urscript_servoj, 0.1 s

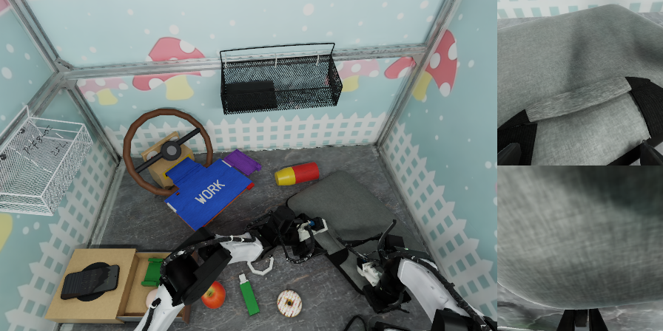R joints -15 70 29 -59 3 -28, 108 -344 16, -19 -1 -98, 21 -98 -3, 8. L joints -52 136 83 24 28 20, 315 -213 38, 12 -90 -42, -99 -9 -8, 91. Camera -50 1 861, 64 0 -77, -4 -100 -3
servoj([-0.2608, 1.2285, 0.5131, -1.0317, 0.0556, -0.4809]) # right
rq_move(233) # right
servoj([-0.9097, 2.3697, 1.4463, 0.4225, 0.4956, 0.3433]) # left
rq_move(3) # left

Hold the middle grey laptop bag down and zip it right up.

servoj([-0.3273, 1.2275, 0.5131, -0.9907, 0.0076, -0.6843]) # right
rq_move(255) # right
servoj([-0.9057, 2.3733, 1.4406, 0.4010, 0.4893, 0.3053]) # left
rq_move(0) # left
